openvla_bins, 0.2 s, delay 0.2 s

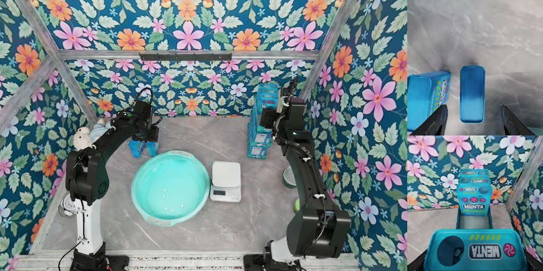R 275 -86 816, 8 -41 91, 100 7 -5, 80. L -250 7 995, 3 23 97, 100 7 -5, 60. Camera 905, 0 -63 -78

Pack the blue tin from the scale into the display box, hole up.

129 116 140 128 128 128 189 128 128 128 128 128 128 164
